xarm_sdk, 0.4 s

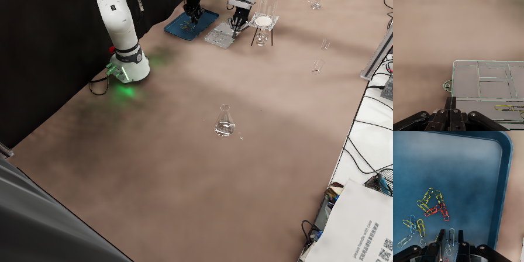R 33 -33 39, 0 0 -100, 100 6 0, 21. L 300 -40 28, 0 -64 -77, -100 1 0, 2. Camera 845 -1142 900, -36 44 -82, 83 55 -7
right.set_servo_cartesian([32.7, -33.0, 38.6, 180.0, -0.2, 93.3])
right.set_gripper_position(198)
left.set_servo_cartesian([299.6, -39.9, 27.9, -179.9, -39.8, -90.4])
left.set_gripper_position(21)

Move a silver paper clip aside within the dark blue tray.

right.set_servo_cartesian([31.0, -30.9, 29.8, 179.8, 0.1, 92.0])
right.set_gripper_position(197)
left.set_servo_cartesian([299.7, -39.9, 27.9, -179.9, -39.8, -90.4])
left.set_gripper_position(0)
